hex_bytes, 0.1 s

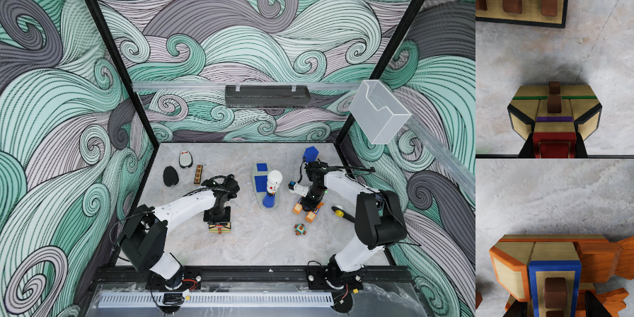R 331 823 427, 0 100 2, 64 -1 77, 48. L -72 787 327, -3 100 -2, 100 3 -1, 31. Camera 869, 0 75 66, 100 0 0

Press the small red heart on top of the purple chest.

8008008008008008008428047FC811800800800FFF
